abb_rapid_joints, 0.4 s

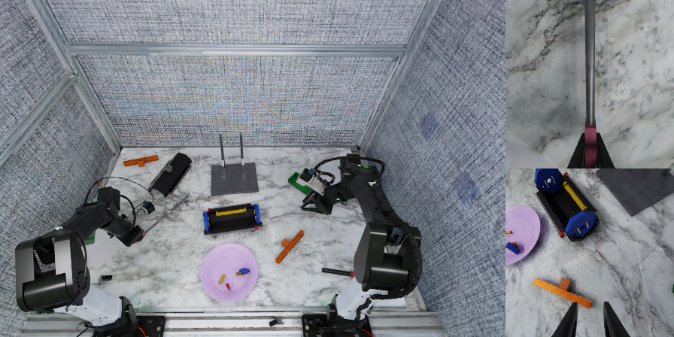R joints -7 96 78 -66 -43 -68, 333 -234 164, 17 66 -73, 90 -40 -15, 27. L joints 14 90 52 -45 10 51, 277 344 38, 17 -15 -97, -61 -79 2, 9. Camera -126 -51 887, 65 -1 -76, -1 -100 1
T_ROB_R: MoveAbsJ [-7.2,96.1,78.2,-66.0,-42.6,-67.7], vmax, fine, tool0;
T_ROB_R: g_MoveTo 26.5;
T_ROB_L: MoveAbsJ [14.3,90.1,51.6,-44.7,10.4,51.4], vmax, fine, tool0;
T_ROB_L: g_MoveTo 8.8;

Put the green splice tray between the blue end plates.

T_ROB_R: MoveAbsJ [-1.6,106.7,93.8,-69.0,-21.6,-24.9], vmax, fine, tool0;
T_ROB_R: g_MoveTo 25.2;
T_ROB_L: MoveAbsJ [14.2,87.1,55.1,-49.8,10.3,50.9], vmax, fine, tool0;
T_ROB_L: g_MoveTo 0.0;
